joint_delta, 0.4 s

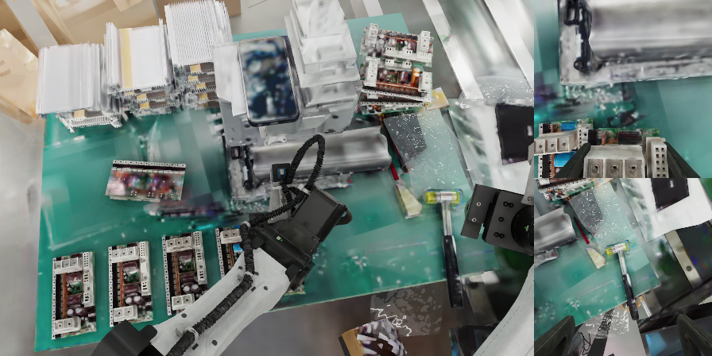R joints -55 74 77 -68 -14 -27, 198 -371 240, 44 -21 -87, -43 -90 1, 93. L joints -48 96 56 -25 -23 -38, 297 -78 70, 55 -4 -83, -9 -100 -1, 61. Camera 62 -15 802, 40 -7 -91, -16 -99 0

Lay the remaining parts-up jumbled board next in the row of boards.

R500500500500500500501 L471545550475453419486
